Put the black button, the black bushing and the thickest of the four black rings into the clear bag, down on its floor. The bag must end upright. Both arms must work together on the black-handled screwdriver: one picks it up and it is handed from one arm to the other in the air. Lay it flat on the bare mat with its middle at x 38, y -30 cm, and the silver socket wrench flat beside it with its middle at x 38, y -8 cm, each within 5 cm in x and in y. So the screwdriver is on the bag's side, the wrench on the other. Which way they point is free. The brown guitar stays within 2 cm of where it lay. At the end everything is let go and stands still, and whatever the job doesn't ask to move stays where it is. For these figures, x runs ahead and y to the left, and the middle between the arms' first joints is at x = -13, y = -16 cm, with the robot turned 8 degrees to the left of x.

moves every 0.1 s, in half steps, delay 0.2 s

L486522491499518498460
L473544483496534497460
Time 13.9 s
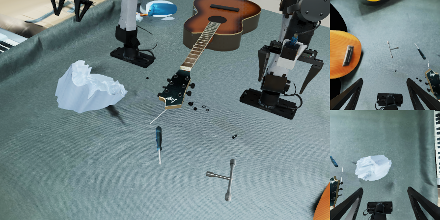C541 R421608487478589461415502553095 L570611395479589460413501549095

L449582468495564496460
L429602456492586497476
L412616445487604498485
L405620439484616499500
L398622439483616502500
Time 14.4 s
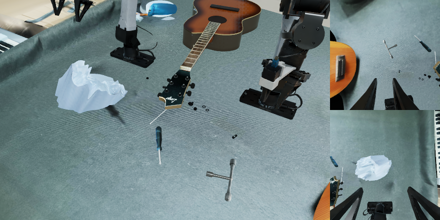C541 R421608487478589461415502553095 L566625391473591469429503571034

L394622441482614505500
L401622448482612505500
L411618459483610507500
L432594475485592506500
L448566482487576509500
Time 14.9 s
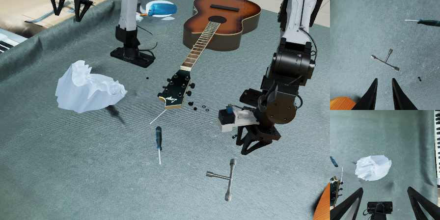C541 R421608487478589461415502553095 L551654379462592489487507599032

L465534494488550511500
L476520501492532511500
L481508508497518511500
L485508515504512507500
L488506520507508505500
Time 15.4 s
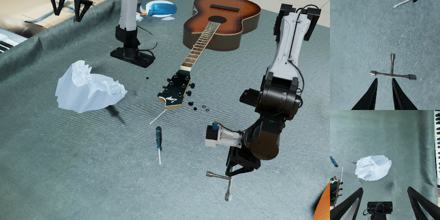C541 R421608487478589461415502553095 L545666373459591496523515596032

L488506520510506506500
L489506522510504506500
L489506522510504506500
L491506518509504504500
L494506514506502503500
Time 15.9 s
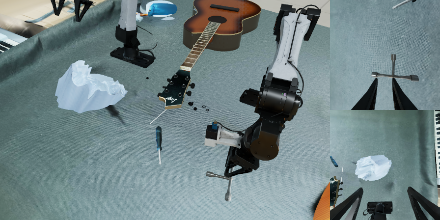C541 R421608487478589461415502553095 L544667373458591496525516595032

L498506510
L502504508
hold
hold
hold
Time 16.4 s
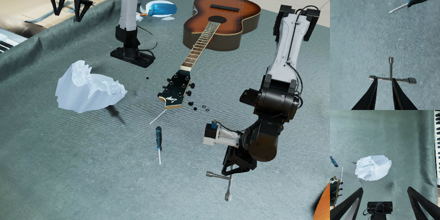C541 R421608487478589461415502553095 L543667375456590499526514596032

L504516503505500497500
L505532506511500494500
L507550510514500493500
L508558511516500492500
L507552510514498493500
L506544508512498493500
L505534506509498495500
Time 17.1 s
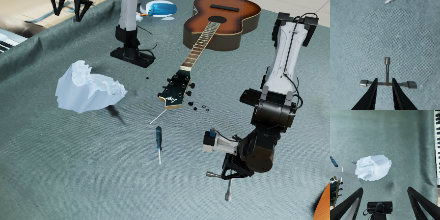C541 R421608487478589461415502553095 L544675377459591506526505596032

L505526504506498495500
L503516501
L504510498
L503506496
L503504496
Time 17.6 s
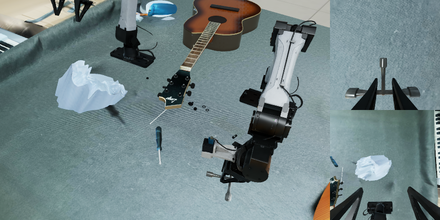C541 R421608487478589461415502553095 L544681379461591512526499596032

L503504496
L504504495
L503504496
L503504496
L503504496
L503502496
L503502496
L503502496
L503502496
L503502496499500498468
L503502496499500498468
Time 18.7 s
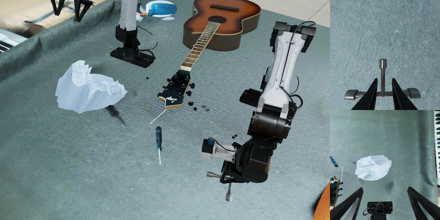C541 R421608487478589461415502553095 L544681379461591512526498597032

L503502501500500500487
L502500504502502499492
L502500504502502499492
L504500503502500499492
L504500503
L502500504
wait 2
L500474496495500503492
L497446490486500507492
L455426496486492507492
L411404502484482508492
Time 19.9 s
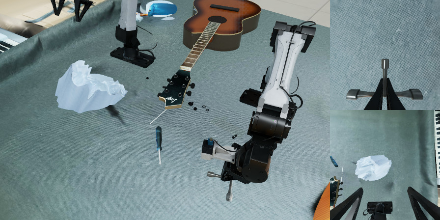C541 R421608487478589461415502553095 L544681378462592510525500597009

L359390507486470512492
L329384506486462516492
L324392505489452517492
L326404501491446518492
L326424499495444516492
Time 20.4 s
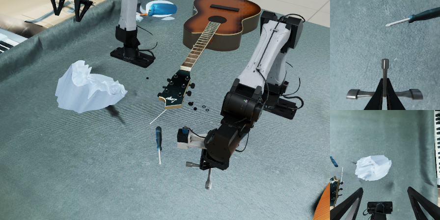C541 R421608487478589461415502553095 L526673384464593506517501598009

L324450500499444514492
L327478505502444512492
L331490510504446512492
L337494509502448512492
L342494504499450516492
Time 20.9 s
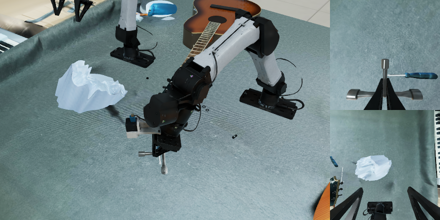C541 R421608487478589461415502553095 L492667389463593495491502600009

L387510501499456514492
L428526497499464514492
L469524492498474510492
L475514484497484511492
L475504479495490512492
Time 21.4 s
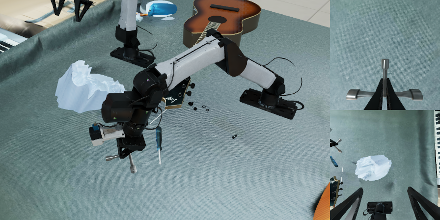C541 R421608487478589461415502553095 L470676395466593489470500595009

L475502482496494514492
L474498484496496514492
L476504485497496511492
L480502488497496511492
L483502489497498508492
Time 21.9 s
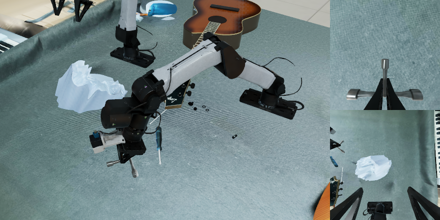C541 R421608487478589461415502553095 L470681394468594488465500594009

L485502490497498508492
L485502490497498508492
L485502490497498508492
L485502490497498508492
L489502492498498505492
L493500495
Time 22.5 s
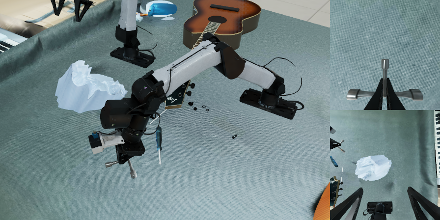C541 R421608487478589461415502553095 L469681394466593487465500594009

L496500497
hold
hold
hold
hold
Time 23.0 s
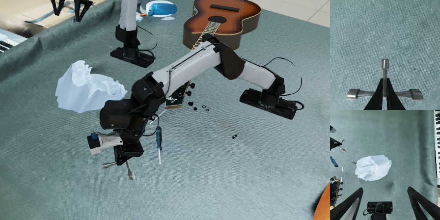C541 R421608487478589461415502553095 L467681393464592486464500593009

L502498499500500500532
L502498499500500500532
L502498499500500500524
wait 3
L499478498497500504500
L498460496497500506500
L504438500503486505500
L513418502506472503500
L536398513520448496500
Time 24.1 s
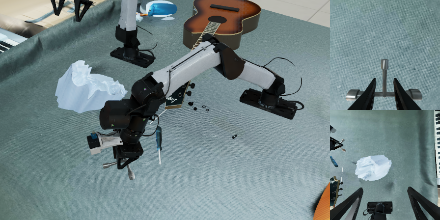C541 R421608487478589461415502553095 L467681393464592486464500593039

L554378521531428490500
L562380528538414487500
L574402533543408482500
L590452543550406478500
L601500551556404473500
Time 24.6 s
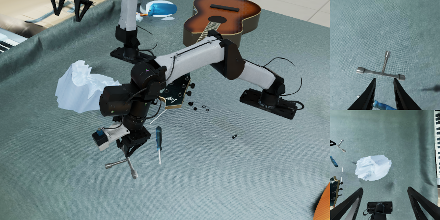C541 R421608487478589461415502553095 L472670395472595489439491578039

L600522556557408470500
L582492552549412477500
L553462540536426490500
L541454535528436497500
L527454529521452500500
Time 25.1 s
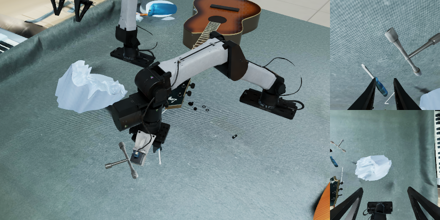C541 R421608487478589461415502553095 L490673403496599510403493524039

L514454522514466504500
L499454514506480508500
L495452512502488508500
L490450507498494510500
L491450505497498511500
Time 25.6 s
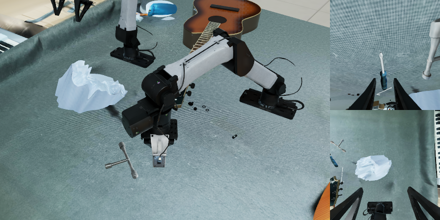C541 R421608487478589461415502553095 L496674406498598521400499498039

L491450505497500511500
L491450505497500511500
L492454506498500510500
L496468505499500507500
L498488505
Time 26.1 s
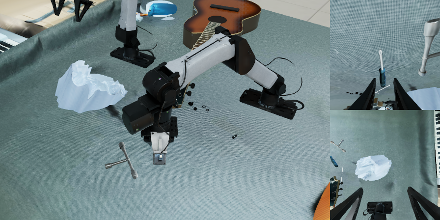C541 R421608487478589461415502553095 L495672406496598521400497496039

L501502506
L502508504
L502508504
L503508501
L501508502
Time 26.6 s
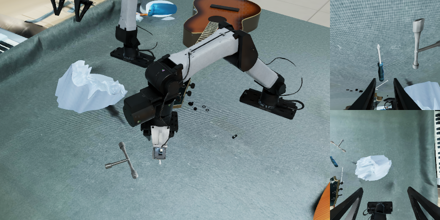C541 R421608487478589461415502553095 L494667407492598520400493496039

L500508500
L500508500
L502508499
L500506500
L500506500
L504522503503500494500
L505538506506500490500
L509556509509500486500
L511564508509500484500
L510558506509498486500
L510550506507498487500
L507536505504498491500
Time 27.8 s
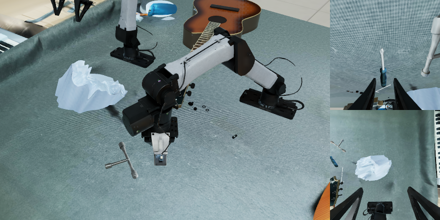C541 R421608487478589461415502553095 L496674408498597524400499496039

L506530503503498494500
L505524502503498494500
L505520502
L504518503
L503512501
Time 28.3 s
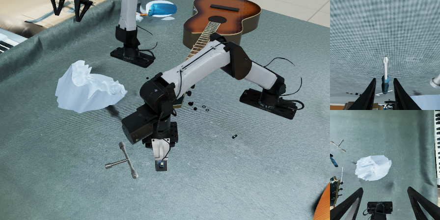C541 R421608487478589461415502553095 L497678408502596526400503495039

L503508501
L502508499
L503508501
L500506500
hold
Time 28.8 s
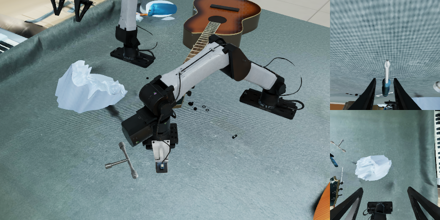C541 R421608487478589461415502553095 L497680409503596527400505495039

hold
hold
hold
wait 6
R500500500500500500460 L502504499500500500468
R500500500500500500460 L502504499500500500468
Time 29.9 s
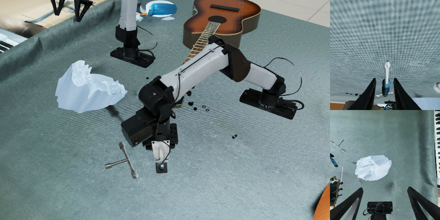C541 R421608487478589461415502553095 L497680409503596527400505494039

R500500500500500500471 L503502501499502498483
R500500500500500500491 L503502501499502498492
R500500500500500500495 L503502501499502498492
L504502500499500498492
L504502500
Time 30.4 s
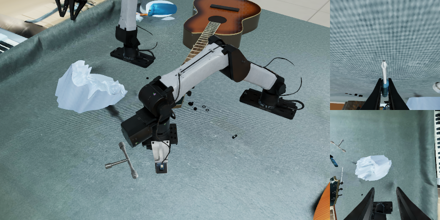C541 R421608487478589461415502553047 L497680409503596528400504494016

L504502500
R525508487501496506500 L504502500
R548514475501490515500 L504502500
R585524455501484527500 L504502500
R600524450499484537500 L504502500
R608524439496486545500 L498476496496500505490
R602524433494490548500 L495448494492500511490
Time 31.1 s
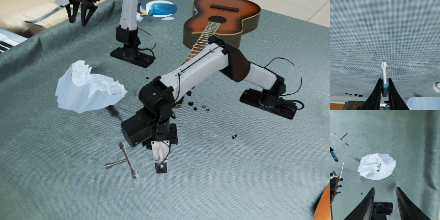C541 R433613482477589460409496542047 L497680409503596528400504494016

R601528426491494552500 L482412496494506532490
R599528423489496553500 L470374498499514555490
R602530419489496553500 L434340526502520573490
R604530418489496551500 L396312548505522590490
R599528418487494548500 L380316568505522588490
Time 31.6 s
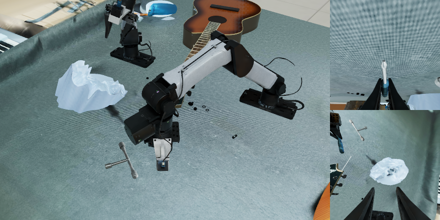C541 R460620470466583455406472519047 L498679410501596528400502496016

R595520418483494545500 L378330582509522581490
R566512420480492540500 L390356583510522571490
R542514426483490536500 L405368573509520565490
R507508444484496526500 L429378549507514557490
R488500459487498518500 L446382535506510549490
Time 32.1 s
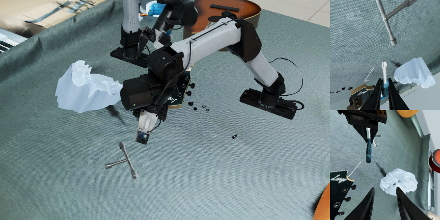C541 R485632454450570450417445506047 L481658421467588535407463507016

R482494475490500512500 L464394521504506541490
R482494487495500512500 L472402515503504535490
R486494494497502511500 L478410514500504530490
R486496499498502510500 L480410513499504528490
R486496499498502510500 L481412512499504528490
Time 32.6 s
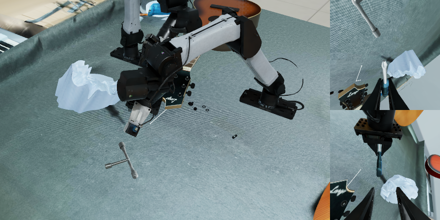C541 R486634448448565445419441507047 L476653425459582539412453508016

R487496500498502510500 L481412512499504528490
R488498499497502508500 L483418511498504526490
R491500500499502507500 L489438508499502519490
R494500501 L491466505498502510490
L496494500
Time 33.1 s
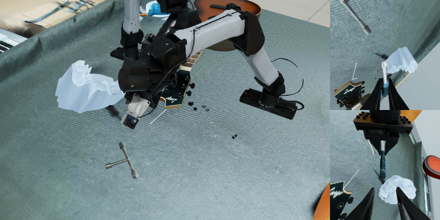C541 R485633448445563444422438508047 L474645426452578539417445509016

L496506497
L498510496
L498510496
L501514497
L502516499
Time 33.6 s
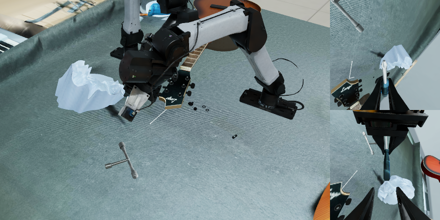C541 R485633448444561444423437509047 L473641427449576539420441509016

L502516499
L502516499
L502514499
L501510497
L501504497
hold
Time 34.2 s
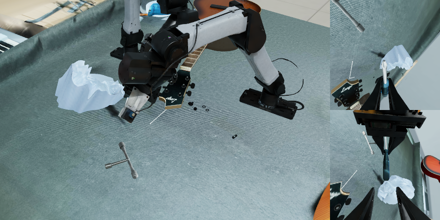C541 R485633448444561444423437508047 L473642427450577540419442509016

hold
R488514486
R473526474
R465534464
R472532460
R491522462496494493500
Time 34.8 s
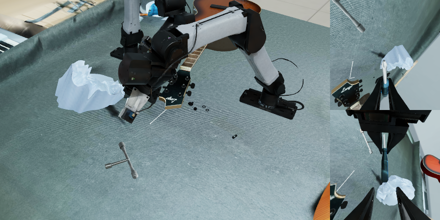C541 R482635447443561446423436509047 L473642427450577540419442509016

R500516466496492493500
R508508476496492493500
R511506483497494495500
R512504489497494495500
R511502490499496494500
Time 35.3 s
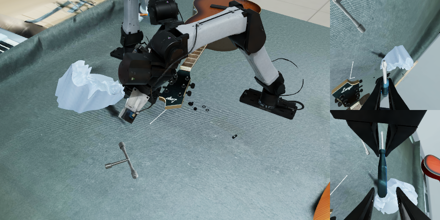C541 R476640442442561446424435509047 L473642426450577539419442509016

R511502492499496494500
R511500492499496494500
R510498493497496495500
R508498494
R504498495
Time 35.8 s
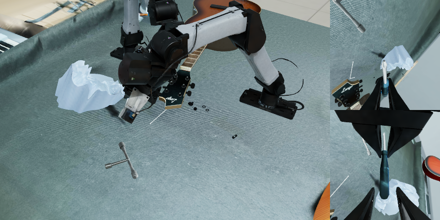C541 R477641442443562446423436508047 L473642426450577539419442509016

hold
hold
hold
hold
hold
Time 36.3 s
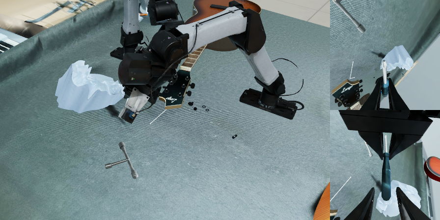C541 R478641441445562444422438508047 L473642426450577539419442509016

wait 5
R499498503500500500462
R498498501500502500462
R498498501500500500480
R500498500500500500491
R500498500500500500491
R500498500500500500491
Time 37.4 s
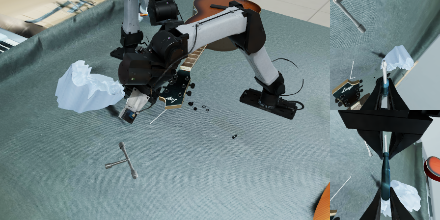C541 R478641441445562444422438508019 L473642426450577539419443509016

R500498500
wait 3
L500500500501500502524
L500500500501500502524
L498500501501500502518
hold
L502500504
L504500503
